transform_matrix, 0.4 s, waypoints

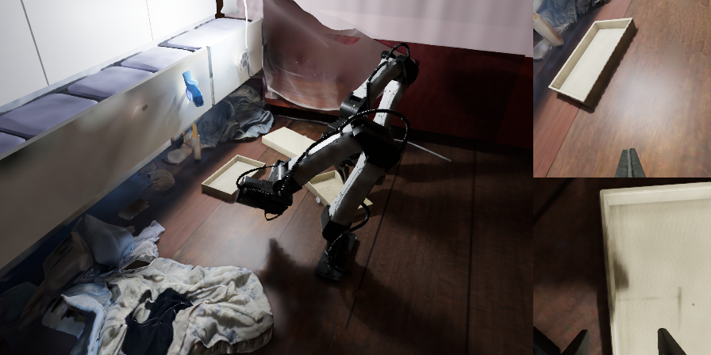R 38 -62 59, -21 19 -96, 69 72 -1, 50. L 248 199 108, 49 -71 -51, -87 -33 -38, 0. Camera -162 1102 851, 34 -76 -56, -91 -40 0
right matrix: -0.691 0.691 -0.210 0.038 0.664 0.722 0.193 -0.062 0.285 -0.007 -0.958 0.059; gripper: 0.050
left matrix: -0.102 -0.867 0.487 0.248 -0.623 -0.326 -0.711 0.199 0.775 -0.376 -0.507 0.108; gripper: 0.000

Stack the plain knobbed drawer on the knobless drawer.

right matrix: -0.702 0.695 -0.158 0.051 0.669 0.719 0.187 -0.060 0.243 0.026 -0.970 0.038
left matrix: -0.138 -0.859 0.493 0.245 -0.615 -0.316 -0.723 0.197 0.777 -0.403 -0.484 0.122
